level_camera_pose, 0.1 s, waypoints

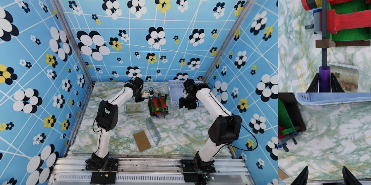R 324 729 456, -1 100 8, 99 2 -10, 60. L 27 774 577, 38 88 30, 13 27 -96, 18. Camera 896, 0 77 64, 100 0 0
R581682364499600508599502490060 L507694394538588530513527404018

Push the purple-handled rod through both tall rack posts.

R581682364499600509600502491060 L507694394540587530516526405000
